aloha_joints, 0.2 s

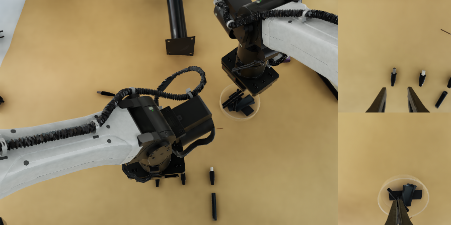R joints 26 117 88 -61 6 79, 351 -157 52, 4 -9 -99, -80 -60 2, 3. L joints -60 104 69 -53 0 -66, 165 30 48, 1 -3 -100, 11 -99 3, 30. Camera 2 -3 711, 40 2 -92, 1 -100 -1
[-1.041, 1.814, 1.201, -0.930, 0.004, -1.150, 0.32, 0.457, 2.043, 1.532, -1.062, 0.104, 1.388, 0.03]

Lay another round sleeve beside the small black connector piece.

[-0.993, 1.691, 1.123, -1.012, 0.002, -1.273, 0.33, 0.522, 1.932, 1.484, -1.105, 0.079, 1.329, 0.00]
